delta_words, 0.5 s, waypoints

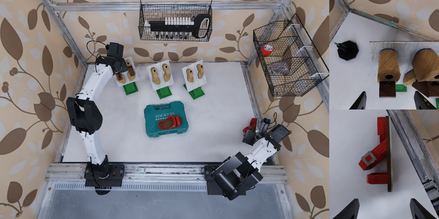R 439 870 281, 19 88 43, 91 1 -41, 70. L -285 733 648, -24 77 59, 92 -1 39, 62. Camera 947, -2 88 47, 100 2 0

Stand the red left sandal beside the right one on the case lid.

R up 1 away 7 tipaway 2 ccw 1 close 1 L right 0 open 1
